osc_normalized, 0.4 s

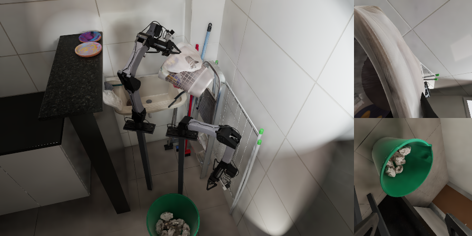R -193 -380 -279, -54 38 -75, -77 13 62, 92. L 223 -79 466, 19 -89 -42, -51 -45 73, 19. Camera -987 -316 1199, 68 14 -72, 20 -98 0

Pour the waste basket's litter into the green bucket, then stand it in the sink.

[0.000, 0.000, 0.000, 0.000, 0.000, 0.000, -1.00, 0.442, 0.418, -0.281, 0.215, -0.176, 0.152, 1.00]
